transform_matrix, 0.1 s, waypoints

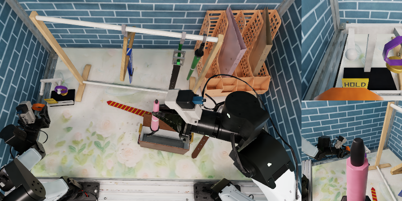R 205 -33 489, 30 93 -21, 95 -30 0, 14. L 338 485 129, 96 10 -27, 11 -99 0, 54. Camera 53 -17 922, 38 0 -92, 1 -100 0
right matrix: 0.061 0.953 0.295 0.205 0.201 -0.301 0.932 -0.033 0.978 0.002 -0.210 0.489; gripper: 0.014
left matrix: 0.269 0.106 0.957 0.338 0.028 -0.994 0.102 0.485 0.963 0.000 -0.271 0.129; gripper: 0.054

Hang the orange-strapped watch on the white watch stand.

right matrix: 0.063 0.953 0.297 0.205 0.204 -0.304 0.931 -0.033 0.977 0.002 -0.214 0.488; gripper: 0.000
left matrix: 0.254 0.116 0.960 0.343 0.035 -0.993 0.111 0.485 0.966 0.005 -0.257 0.129; gripper: 0.013
